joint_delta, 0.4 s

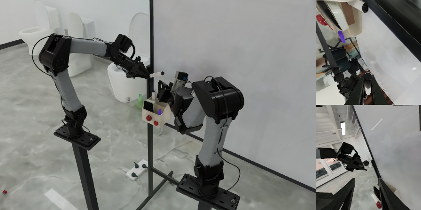R joints 52 87 23 75 4 21, 260 -1 1178, 67 72 18, 73 -58 -37, 53. L joints -10 80 60 -27 44 -101, 332 132 1151, 35 -77 -53, 83 -1 56, 16. Camera -575 -426 1695, 73 40 -56, 49 -87 1

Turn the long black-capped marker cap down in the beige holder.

R505512521508494502499 L500483481494514491484
